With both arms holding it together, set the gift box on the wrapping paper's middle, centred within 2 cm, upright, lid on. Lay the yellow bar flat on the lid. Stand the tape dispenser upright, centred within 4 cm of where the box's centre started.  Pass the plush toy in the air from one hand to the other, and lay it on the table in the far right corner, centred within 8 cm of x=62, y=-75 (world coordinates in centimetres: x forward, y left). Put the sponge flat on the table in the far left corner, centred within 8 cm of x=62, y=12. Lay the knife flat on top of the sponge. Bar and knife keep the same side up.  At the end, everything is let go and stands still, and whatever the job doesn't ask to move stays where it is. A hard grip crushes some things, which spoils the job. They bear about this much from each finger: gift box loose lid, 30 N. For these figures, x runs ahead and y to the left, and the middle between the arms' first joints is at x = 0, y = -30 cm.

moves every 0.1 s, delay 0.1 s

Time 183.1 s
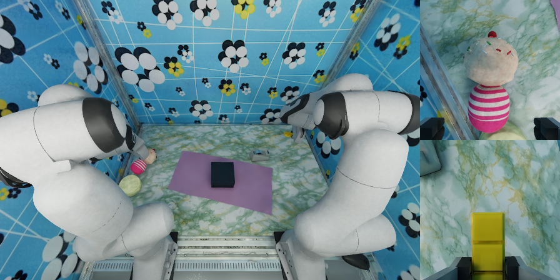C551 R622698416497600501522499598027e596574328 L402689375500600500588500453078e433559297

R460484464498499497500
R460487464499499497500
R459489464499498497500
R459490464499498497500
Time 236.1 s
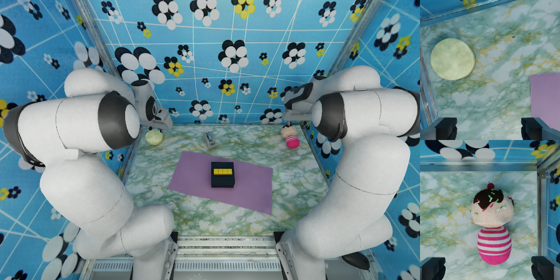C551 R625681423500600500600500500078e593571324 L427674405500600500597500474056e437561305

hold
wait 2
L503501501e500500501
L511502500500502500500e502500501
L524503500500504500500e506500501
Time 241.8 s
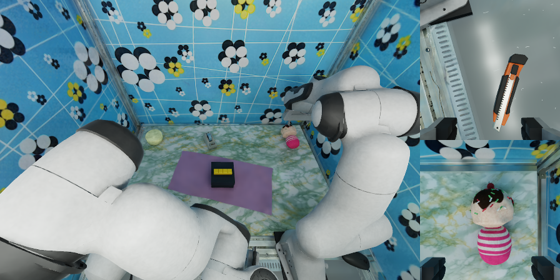C551 R625681423500600500600500500078e593571324 L528692242501600499471499404056e455557270

L498547476501525501500
L499553478502523502500
L502546484502517502500
L506543489501511502500
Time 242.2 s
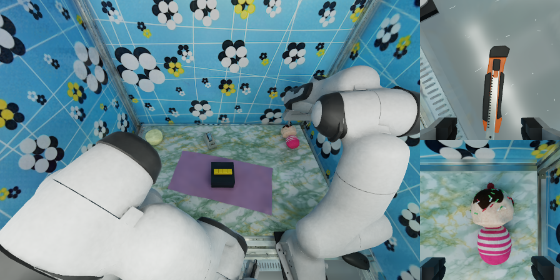C551 R625681423500600500600500500078e593571324 L525700236501600499453500412056e462559266

L509539492501508501500
L510536494501506501500
L510533495501505501500
L510531496501504501500
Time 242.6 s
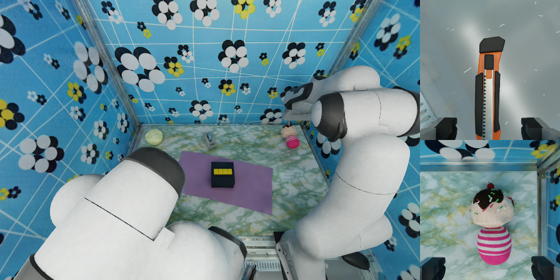C551 R625681423500600500600500500078e593571324 L525708235501600499448500414056e471562262

L510528496501504501500
L509526497501503501500
L508524497501503501500
L508524497500503501500
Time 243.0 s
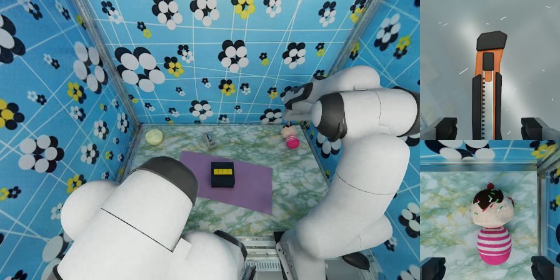C551 R625681423500600500600500500078e593571324 L525713235501600500447500415056e476565260

L508524497500503501500
L508522497500503501500
L508519497501503501500
L508517497501503501500
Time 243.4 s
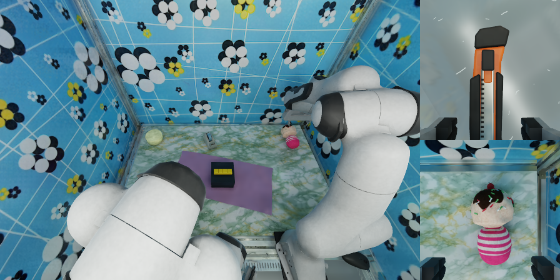C551 R625681423500600500600500500078e593571324 L525715235501600500447500415056e479566258

L508515497500503501500
L508514497500503501500
L508513497500503501500
L507514497500503501500
L507514497500503501500
L507514497500503501500
L507514497500503501500
L507514497500503501500
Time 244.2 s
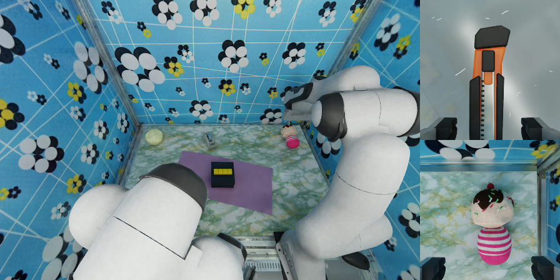C551 R625681423500600500600500500078e593571324 L525716235501600500447500415056e480567258

L506513498
L504512499
L501509500
L499505500
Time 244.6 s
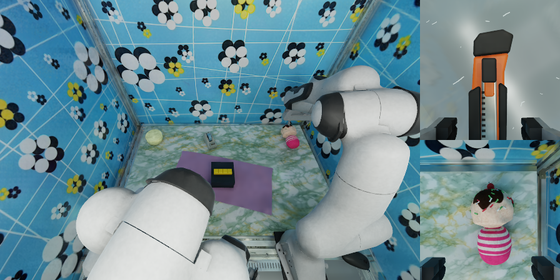C551 R625681423500600500600500500078e593571324 L527718234500600500446500416056e482569257

L498502500
hold
hold
hold
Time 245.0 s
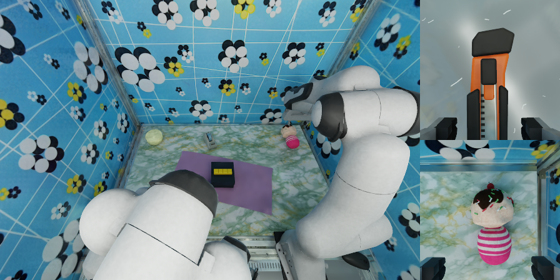C551 R625681423500600500600500500078e593571324 L527719234500600500446500416056e484570257

hold
hold
hold
hold
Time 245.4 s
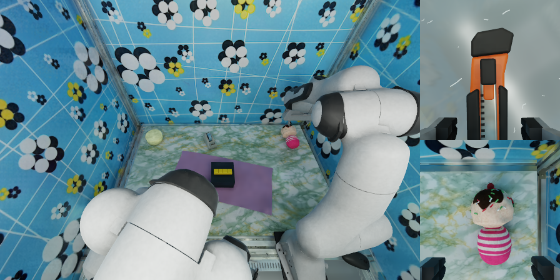C551 R625681423500600500600500500078e593571324 L527719234500600500445500416056e484570257

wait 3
L499500501501500500495
L499500501501500500495
L499500501500500500493
L499500501500499500493
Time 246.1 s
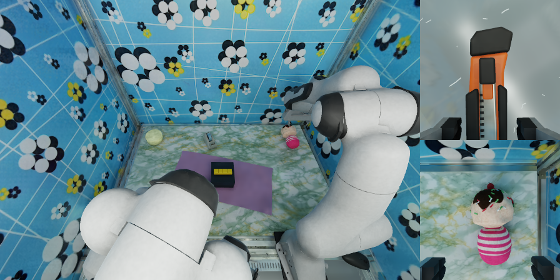C551 R625681423500600500600500500078e593571324 L527719234500600500445500417048e484570257

L499499501500499500493
L499499501500499500493
L499499501500499500493
L499499501500499500493
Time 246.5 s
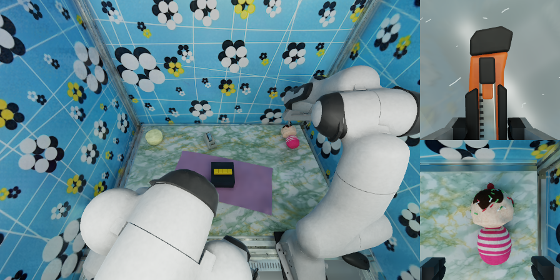C551 R625681423500600500600500500078e593571324 L527719234500600500445500417033e484570257

L499499501500499500495
L499499501500499500495
L499490501500499500506
L499481501
L500469503
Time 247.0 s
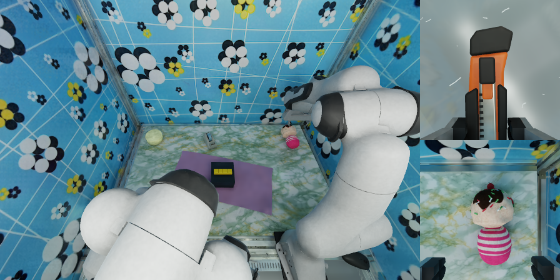C551 R625681423500600500600500500078e593571324 L527719234500600500445499417033e483569257

L501456505
L503449512500497499500
L504446519500496499500
L504451528500495499500
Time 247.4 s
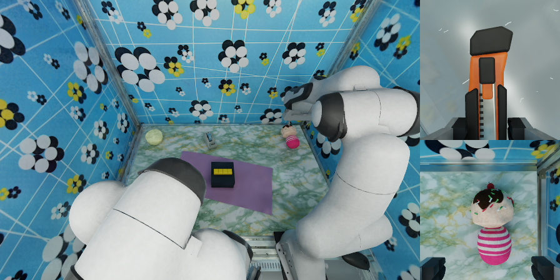C551 R625681423500600500600500500078e593571324 L529712236499600500446500416033e478565261

L504457532500494499500
L505464535499493499500
L506468536499492500500
L506470537499492500500
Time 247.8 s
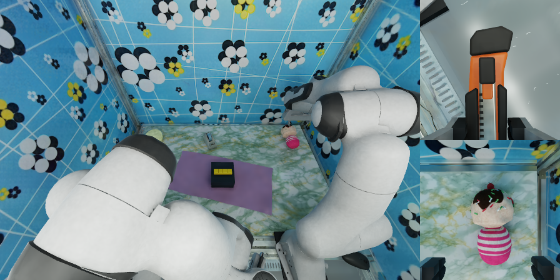C551 R625681423500600500600500500078e593571324 L532702245500600501451501413033e468560267

L507470536499492500500
L507469535498492500500
L507470533498492500500
L504474523498494499500
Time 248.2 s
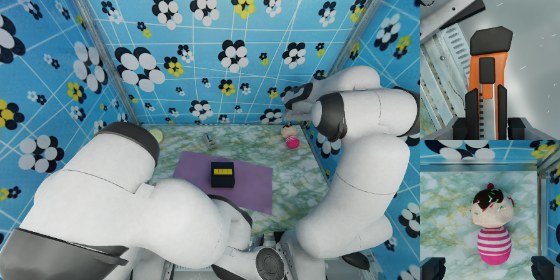C551 R625681423500600500600500500078e593571324 L535696257499600502459501409033e462558271

L504476519498495499500
L504478515498496500500
L503480515498496500500
L504481514498496500500
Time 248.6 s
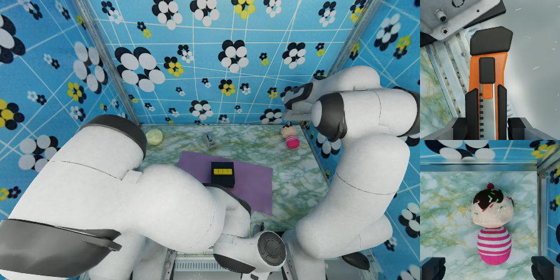C551 R625681423500600500600500500078e593571324 L536692264500600502464501407033e458557274

L504483509498497500500
L504483507
L505484505
L505484506498499499500
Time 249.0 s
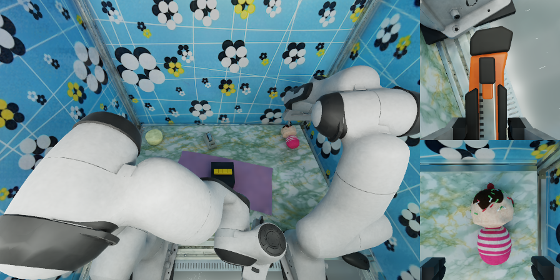C551 R625681423500600500600500500078e593571324 L537691267499600501466501406033e456557275

L505483507498498499500
L505483507
L505483507
L504485504
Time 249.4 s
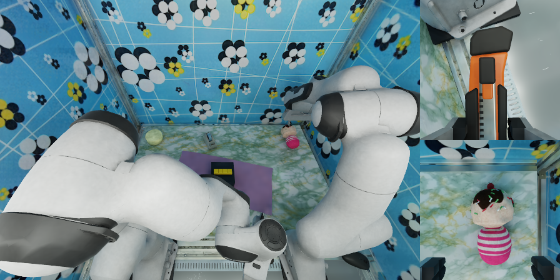C551 R625681423500600500600500500078e593571324 L537689270500600501468501405033e456557275

L503486502
L502487500
L502488499
L502488499
L502488499
L502488499
L502488499
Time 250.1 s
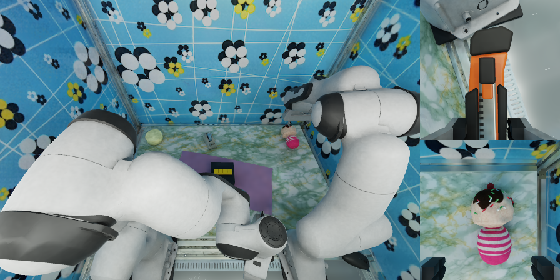C551 R625681423500600500600500500078e593571324 L538688271500600501468501405033e455557276

L502489498
L501492497
L500496497
L499499496
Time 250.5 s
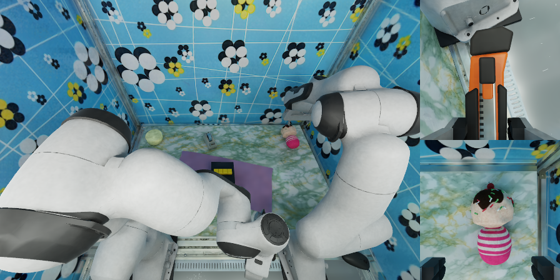C551 R625681423500600500600500500078e593571324 L539686271500600501468501405033e453556276

L499501497
L499502497
L499502496
L499502496
L499502496
L499502496
L499502496
L499502497
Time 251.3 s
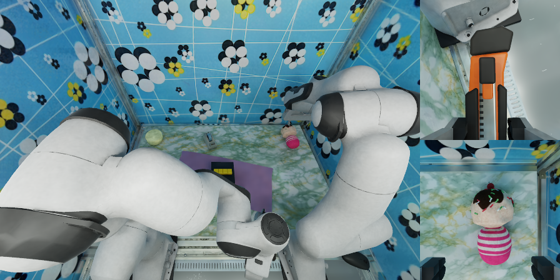C551 R625681423500600500600500500078e593571324 L539685271500600500468500405033e452556276

L499502498
hold
hold
hold
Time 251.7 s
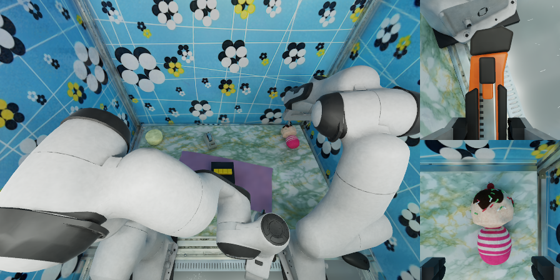C551 R625681423500600500600500500078e593571324 L538685270500600500468500405033e452556276

hold
L496502509500497501500
L493501519500495501500
L489501533500492500500
L485500542501490500500
L483499547501490499500
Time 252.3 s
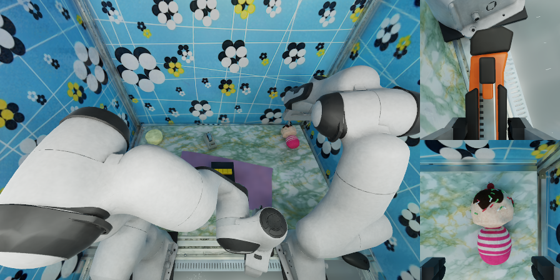C551 R625681423500600500600500500078e593571324 L537686275499600499473499404033e452556277

L482497549501490499500
L481496550502490498500
L481495549502491498500
L481495549503491498500
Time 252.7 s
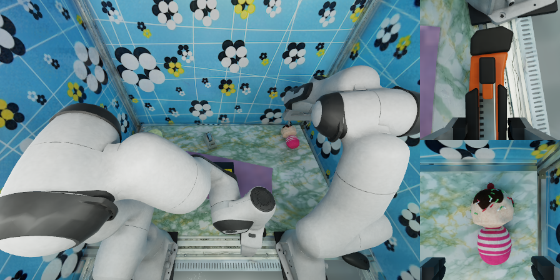C551 R625681423500600500600500500078e593571324 L533687289498600498485497401033e450556280

L481496549503491498500
L482496548503491498500
L482496548503492499500
L482496548503492499500
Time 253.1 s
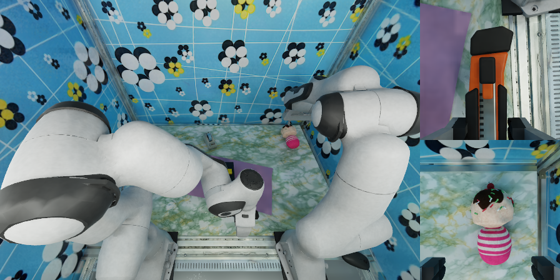C551 R625681423500600500600500500078e593571324 L528686303499600498496498400033e447556282

L482496547503492499500
L481496548503491499500
L481496549503491499500
L481496549503491499500
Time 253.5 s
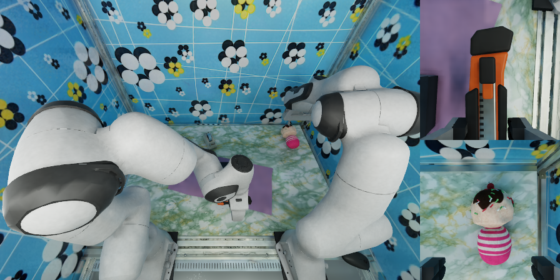C551 R625681423500600500600500500078e593571324 L523687316499600497506497400033e446556284

L481496549503491499500
L480496550504491499500
L480497549504492500500
L479498549504492500500
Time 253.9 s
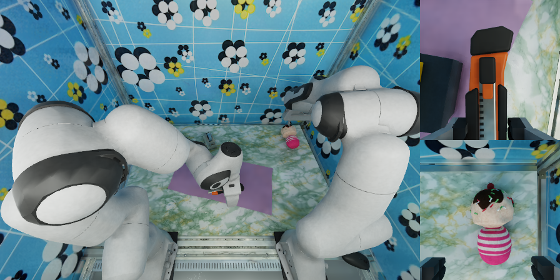C551 R625681423500600500600500500078e593571324 L516686328500600496517496402033e444556285

L477499549504492501500
L476501549504491501500
L474502549504491502500
L473504550504491503500
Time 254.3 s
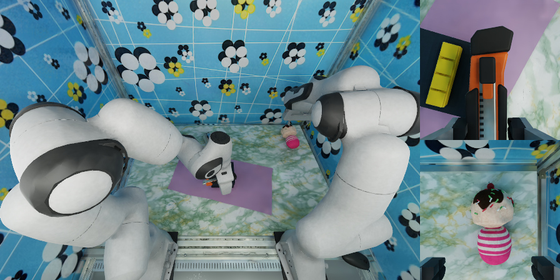C551 R625681423500600500600500500078e593571324 L509686340502600497527496404033e442556287

L472506549504492503500
L470507549504492504500
L469508548503492504500
L469508547503492504500
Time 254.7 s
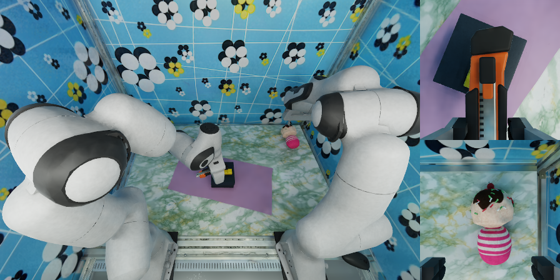C551 R625681423500600500600500500078e593571324 L501686351503600497537496407033e442556288

L467508546503491503500
L466508545503491503500
L466508543503491503500
L465508543503491503500
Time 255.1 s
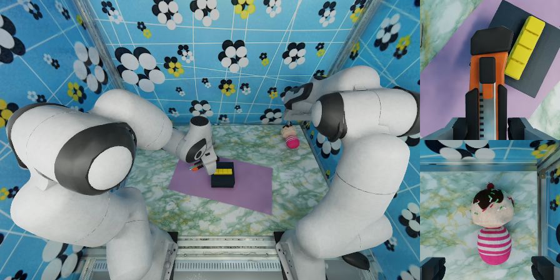C551 R625681423500600500600500500078e593571324 L491687362502600498545497411033e444557291

L464509542503491503500
L463509541502491503500
L462509542502491503500
L461509542503491503500
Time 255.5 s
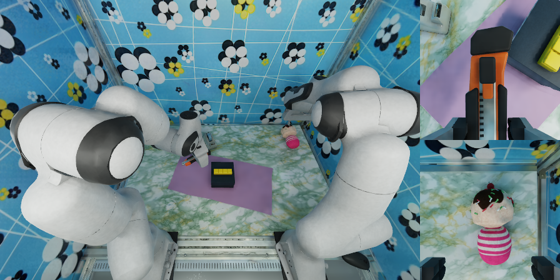C551 R625681423500600500600500500078e593571324 L480688371503600498553496415033e446558293

L461509542503492504500
L460510542502492505500
L459510542502492505500
L459510541502492505500
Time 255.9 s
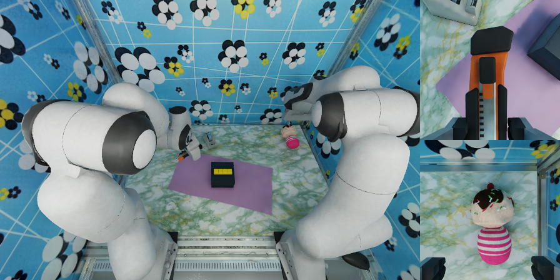C551 R625681423500600500600500500078e593571324 L470689380504600499560496420033e450559297

L458510541501491505500
L458510540500491505500
L459510539500491505500
L459511539499492504500
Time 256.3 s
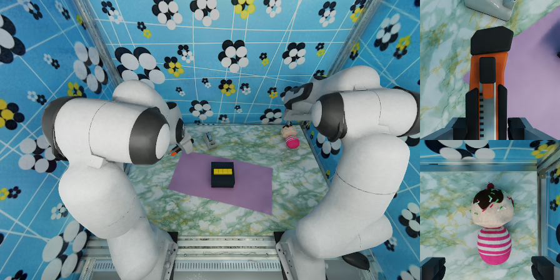C551 R626681423500600500600500500078e593571324 L458690389504600500568498426033e454561302

L459512539499492504500
L460512539499492504500
L460513539499491504500
L461514539499491504500
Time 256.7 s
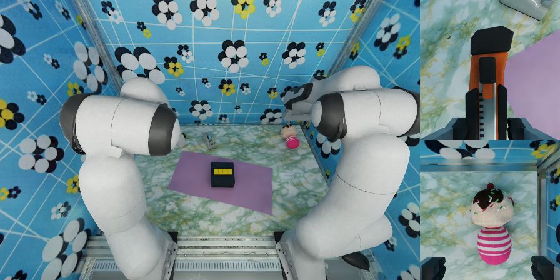C551 R626681423500600500600500500078e593571324 L446690398503600501574498433033e457564309

L461514538498492504500
L461515538498492503500
L460515538498492503500
L460516539498491503500
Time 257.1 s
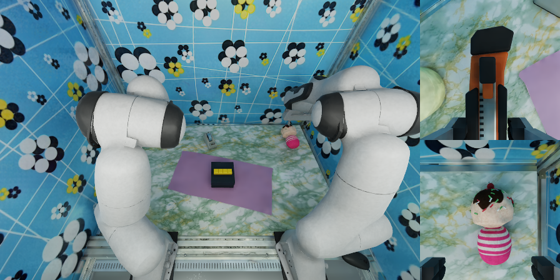C551 R626681423500600500600500500078e593571324 L436691407502600501580499440033e459569317

L459516539498491503500
L459517539498491502500
L459517538498492502500
L459520538498492502500
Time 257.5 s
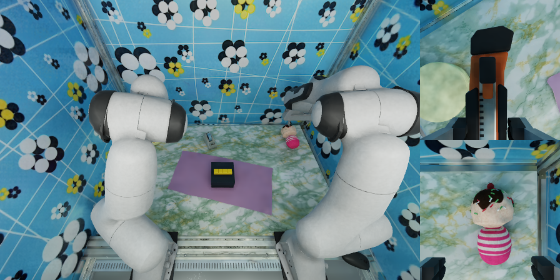C551 R626681423500600500600500500078e593571324 L424691416502600501585499447033e459574325

L459522537498492502500
L465529533498492502500
L470534529498493502500
L480532521498495502500
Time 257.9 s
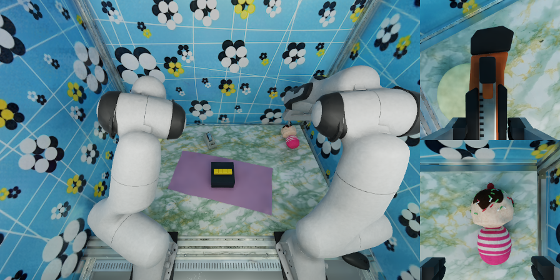C551 R626681423500600500600500500078e593571324 L414694425501600501589499454033e457581333

L486533515498497502500
L490532512498497501500
L491530510
L491526508
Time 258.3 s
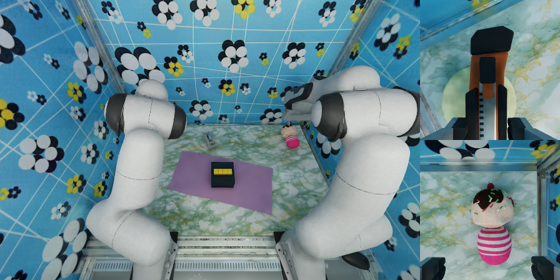C551 R626681423500600500600500500078e593571324 L411700428501600500590499456033e456586338

L491524507
L491523506
L492522506
L492523506
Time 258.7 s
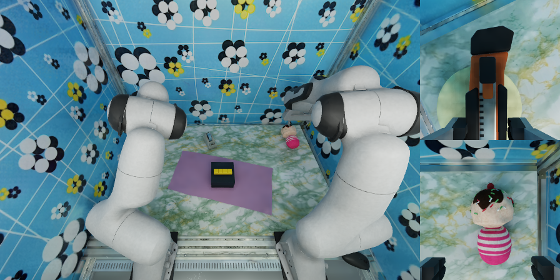C551 R626681423500600500600500500078e593571324 L411704428501600499590499457033e456589340

L492524506
L492524506
L492521506
L492518506
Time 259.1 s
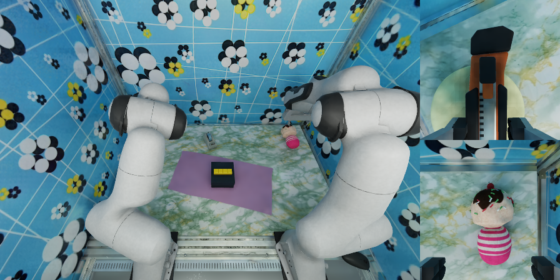C551 R626681423500600500600500500078e593571324 L411706428501600499590498457033e456590341

L492515506
L492513506
L492512504
L494509503
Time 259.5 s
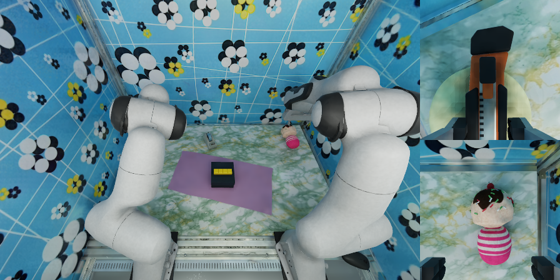C551 R626681423500600500600500500078e593571324 L410709429501600499590499457033e455592342

L497505502
L500502501
hold
hold
